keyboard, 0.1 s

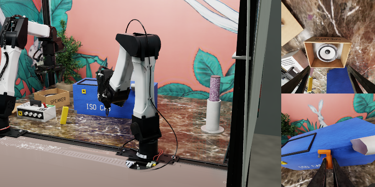R -92 403 1395, 21 24 95, 92 29 -27, 14. L -433 402 1602, 1 100 0, 66 -1 75, 91. Camera 518, 0 27 96, 100 0 0

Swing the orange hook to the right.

R> x3
